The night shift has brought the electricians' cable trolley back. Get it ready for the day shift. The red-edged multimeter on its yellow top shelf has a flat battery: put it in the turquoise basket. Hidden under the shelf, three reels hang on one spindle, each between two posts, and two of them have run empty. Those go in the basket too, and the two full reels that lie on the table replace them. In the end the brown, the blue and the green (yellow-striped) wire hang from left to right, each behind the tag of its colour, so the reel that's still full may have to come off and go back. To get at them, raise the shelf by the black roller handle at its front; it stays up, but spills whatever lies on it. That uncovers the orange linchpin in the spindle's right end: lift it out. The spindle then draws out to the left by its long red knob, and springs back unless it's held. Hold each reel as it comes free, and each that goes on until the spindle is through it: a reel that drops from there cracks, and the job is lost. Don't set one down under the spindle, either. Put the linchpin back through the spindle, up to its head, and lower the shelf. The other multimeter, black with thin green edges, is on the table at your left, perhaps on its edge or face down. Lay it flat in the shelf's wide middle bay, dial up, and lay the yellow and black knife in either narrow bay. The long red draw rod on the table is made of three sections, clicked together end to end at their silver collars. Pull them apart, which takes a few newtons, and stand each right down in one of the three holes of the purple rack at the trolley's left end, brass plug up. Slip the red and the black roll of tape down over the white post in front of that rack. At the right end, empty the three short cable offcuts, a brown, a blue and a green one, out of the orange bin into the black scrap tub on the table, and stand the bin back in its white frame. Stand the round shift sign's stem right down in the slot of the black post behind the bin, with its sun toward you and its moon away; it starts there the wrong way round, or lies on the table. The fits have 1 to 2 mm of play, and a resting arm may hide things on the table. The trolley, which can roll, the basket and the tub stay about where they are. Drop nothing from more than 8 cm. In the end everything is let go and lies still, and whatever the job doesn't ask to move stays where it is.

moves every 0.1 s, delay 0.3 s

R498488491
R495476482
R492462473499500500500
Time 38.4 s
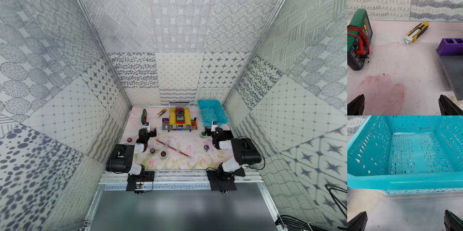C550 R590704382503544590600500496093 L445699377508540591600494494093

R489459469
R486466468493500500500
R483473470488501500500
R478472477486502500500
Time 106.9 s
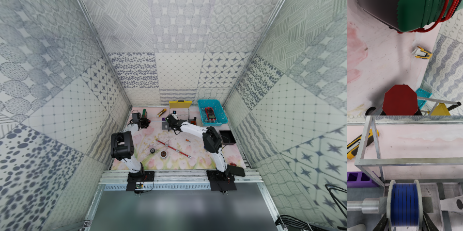C550 R502693393499568574600500501036 L440696395533567567498430571018

L496500500
L497500500
L497500500
L497500500
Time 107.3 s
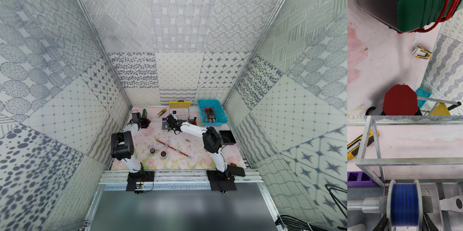C550 R502693392500567574600500501036 L440696395533567567498430571018

L497500500
R501499501 L497500500
L497500500
R499492495 L497500500
R498486490500499500490 L497500500
R498476484 L497500500
R499466480 L497500500
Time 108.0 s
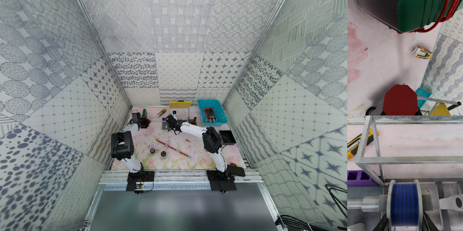C550 R502693392500568574600499501036 L440696395533567567498430571018

R499464469500500503490 L497500500
R499466460499500504490 L497500500
R500494447495500504490 L497500500
R500524436490500503490 L497500501
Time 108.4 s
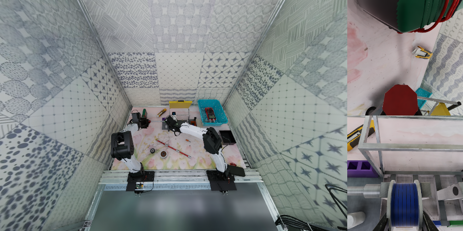C550 R502691386501569572600496502036 L440696395533567567498430571018

R502544435487500501490 L497500500
R503548441486501501490 L497500500
R503537462491502503490 L497500500
R501527479495503505490 L497500500
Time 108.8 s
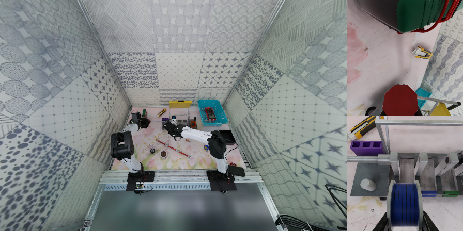C550 R501694368500574567600496504036 L440696395533567567498430571018

R499519493498503506490 L497500500
R497515499499502506490 L497500500
R496511499499501504490 L497500500
R497509499 L497500500
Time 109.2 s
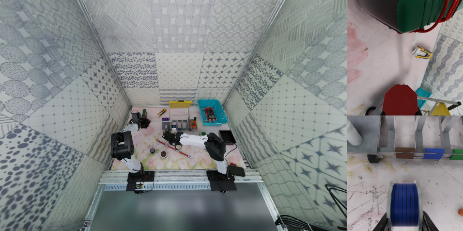C550 R502705358502579562600495503036 L440696395533567567498430571018

R499508499 L497500500
R500508498 L497500501
R500508498 L497500500
R501509497 L497500500
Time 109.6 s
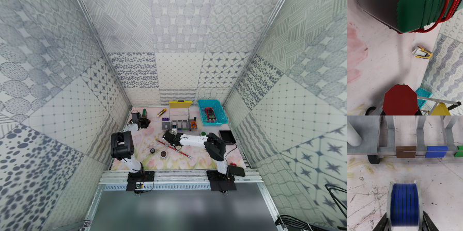C550 R501706358500578563600499501036 L440696395533567567498430571018

R501508498 L497500500
R501507498 L497500501
R500503499 L497500500
L497500500
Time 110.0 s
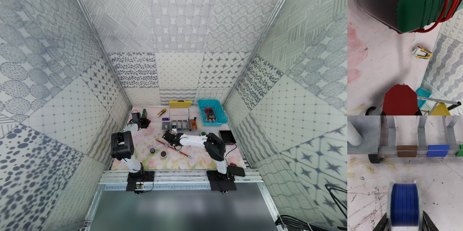C550 R501708358500579562600499501036 L440696395533567567498430571018

L497500501
L497500500
L497500501
R501500501500500500515 L497500500
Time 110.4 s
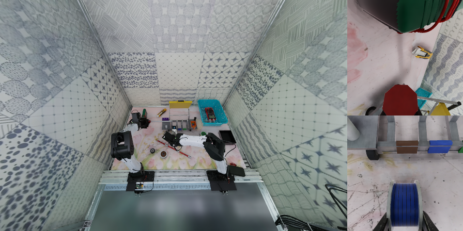C550 R501709357500579561600499501036 L440696395533567567498430571018

R501500501500500500515 L497500501
R501500500500500500511 L497500501
L497500500
L497500500
L497500500
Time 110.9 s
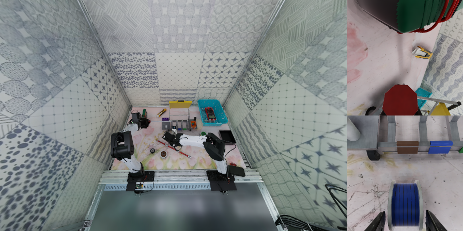C550 R501709357499579561600500501049 L440696395533567567498430571018

R501491493 L497500501
R500483487 L497500501
R501475481 L497500500
R499466476502499501500 L497500500
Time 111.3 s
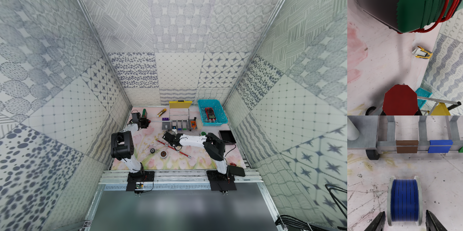C550 R501709357500579561600500501049 L440696395533567567498430571018

R494462469506498502538 L497500501
R491463463511498503538 L497500501
R486469449518497502521 L497500500
R483475438524496502500 L497500500
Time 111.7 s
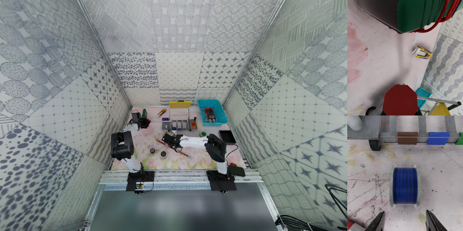C550 R500704350498580560600499503067 L440696395533567567498430571018

R481484434528496503500 L497500500
R480489436531496505500 L497500501
R480502442531498506500 L497500500
R480517446531499506500 L497500500
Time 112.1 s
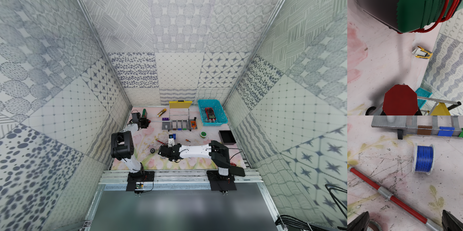C550 R492699328490569572599499515088 L440696395533567567498430571018

R481523455529499506500 L497500500
R479517462527499508500 L497500501
R482503491520501509500 L497500500
R486495516515502507500 L497500500
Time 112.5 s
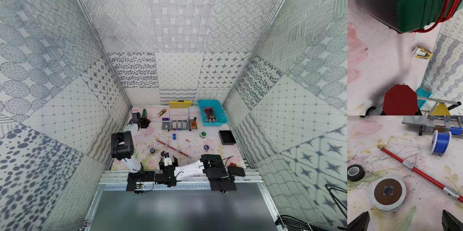C550 R486708306482548586597496523088 L440696395533567567498430571018

R493489522510502505500 L497500500
R496490518508502502500 L497500500
R497488507506500501500 L497500500
R497488500505499500500 L497500501
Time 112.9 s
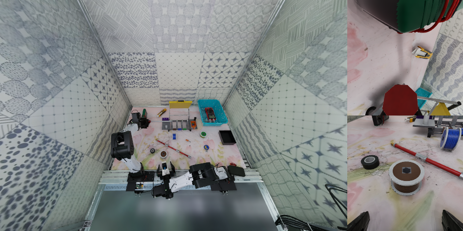C550 R481712305479535591598500522088 L440696395533567567498430571018

R499489500505499499500 L497500500
R500489500505500499500 L497500500
R500491499504500499500 L497500500
R500493499 L497500501
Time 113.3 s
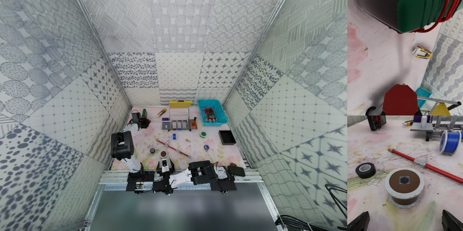C550 R481712307480533592598500521088 L440696395533567567498430571018

R499494499 L497500501
R499496500 L497500500
R498496500 L497500500
R498497500 L497500501
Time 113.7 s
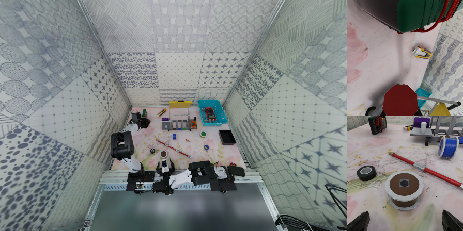C550 R481710307480530593598498522088 L440696395533567567498430571018

R498498500 L497500501
L497500500
L497500500
L497500501
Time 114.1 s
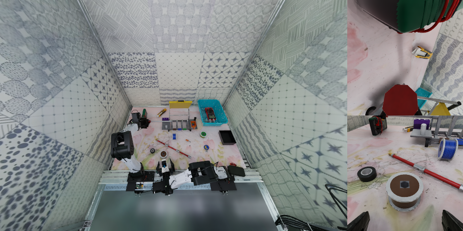C550 R480710307480529593598498522088 L440696395533567567498430571018

R498503511 L497500501
R495507521 L497500500
R494511528 L497500501
R495514531 L497500501
R493513525 L497500501
R492512517498498501500 L497500501
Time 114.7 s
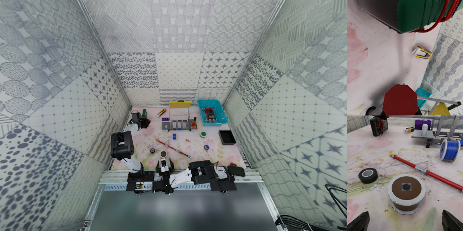C550 R480710311480529594598498521088 L440696395533567567498430571018

R492513513497497501500 L497500500
R495514508497497500500 L497500500
R497515508497497499500 L497500500
R497515509497498498500 L497500501
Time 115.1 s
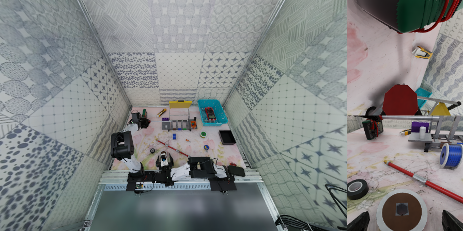C550 R479711318482527594598499519088 L440696395533567567498430571018

R498516509497498498500 L497500501
R499518509497498498500 L497500501
R498519508497497498500 L497500501
R499520508497497498500 L497500500
